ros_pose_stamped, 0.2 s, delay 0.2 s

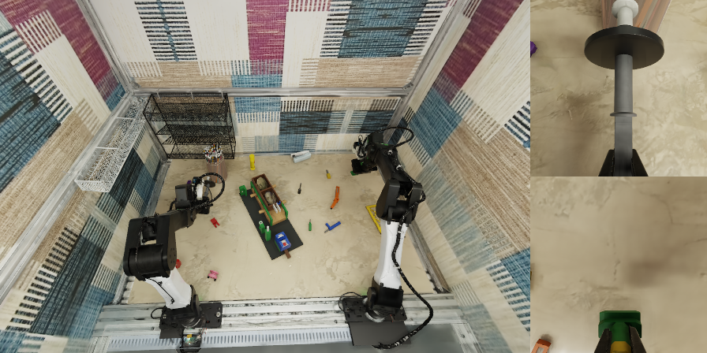R 566 -393 69, 39 4 -92, 12 -99 1, 14. L 427 315 56, 71 -13 -69, -13 -99 5, 12. Camera -111 61 889, 62 -2 -78, -3 -100 0
right_pose: {position: {x: 0.5656, y: -0.3931, z: 0.0691}, orientation: {x: -0.979, y: -0.059, z: -0.197, w: 0.009}}
right_gripper: {position: 0.0142}
left_pose: {position: {x: 0.4275, y: 0.3150, z: 0.0562}, orientation: {x: 0.918, y: -0.050, z: 0.389, w: 0.048}}
left_gripper: {position: 0.0119}

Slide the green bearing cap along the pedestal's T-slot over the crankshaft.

right_pose: {position: {x: 0.5653, y: -0.3930, z: 0.0667}, orientation: {x: -0.979, y: -0.058, z: -0.195, w: 0.009}}
right_gripper: {position: 0.0000}
left_pose: {position: {x: 0.3971, y: 0.2514, z: 0.0937}, orientation: {x: 0.931, y: -0.129, z: 0.310, w: 0.145}}
left_gripper: {position: 0.0000}
